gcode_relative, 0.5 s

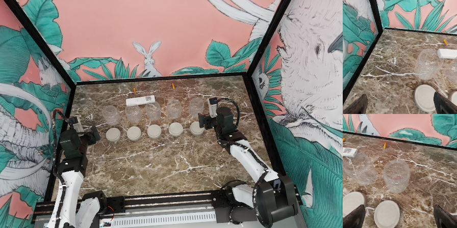R 374 -219 179, 83 19 -53, 22 -98 0, 90. L 315 367 193, 85 20 -49, 23 -97 0, 89. Camera -82 -28 992, 49 -1 -87, -6 -100 -2

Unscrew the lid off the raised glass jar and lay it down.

T1 G91 G1 X-0.1 Y0.0 Z0.0 A0.0 B0.0 C0.0 S90.6
T2 G91 G1 X-0.6 Y-0.2 Z0.2 A0.0 B0.0 C0.0 S90.6
